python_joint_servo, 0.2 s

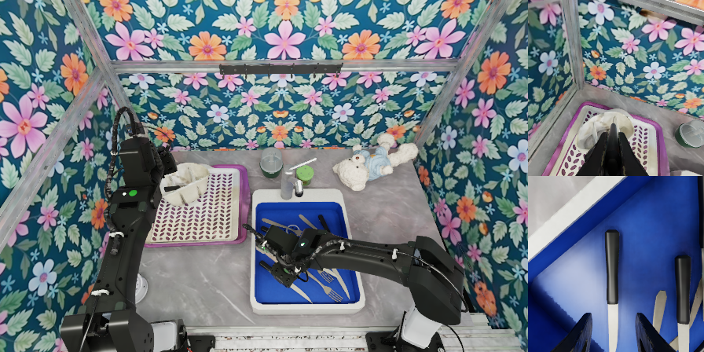R joints 61 101 71 -45 3 9, 190 16 69, 16 19 -97, 78 -63 0, 40. L joints 5 76 74 -20 -5 -12, 426 357 336, 91 17 -37, 24 -96 16, 10. Camera -109 70 892, 63 0 -78, -1 -100 -1
right.servo_j([1.061, 1.755, 1.232, -0.780, 0.052, 0.163])
right.gripper.move(0.040)
left.servo_j([0.091, 1.322, 1.287, -0.341, -0.089, -0.217])
left.gripper.move(0.010)

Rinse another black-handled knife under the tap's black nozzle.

right.servo_j([1.061, 1.760, 1.216, -0.758, 0.053, 0.163])
right.gripper.move(0.041)
left.servo_j([0.090, 1.331, 1.256, -0.319, -0.092, -0.218])
left.gripper.move(0.000)
